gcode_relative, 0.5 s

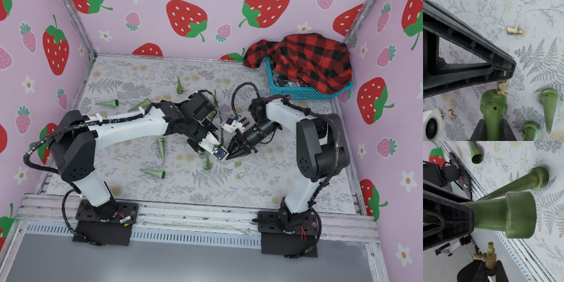R 185 -90 123, -45 72 -53, 12 -54 -83, 7. L 222 -47 128, 9 -55 -83, -65 60 -47, 16. Camera -186 -38 876, 49 1 -87, 6 -100 2

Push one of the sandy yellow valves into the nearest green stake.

T1 G91 G1 X7.7 Y4.6 Z-1.2 A-0.1 B-0.1 C-0.1 S0.0
T2 G91 G1 X0.0 Y0.0 Z0.0 A0.0 B0.0 C0.0 S0.0
